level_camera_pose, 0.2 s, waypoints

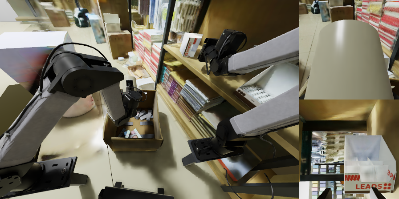R 309 178 556, 13 4 99, 0 100 -4, 49. L -87 426 441, -16 15 98, 99 1 16, 85. Camera 277, 6 75 66, 100 -8 0
R577545389513504599500600496049 L478606360484515598599501516085

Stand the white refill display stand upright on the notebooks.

R576545391510505599503600494050 L478606360484515598599501516044
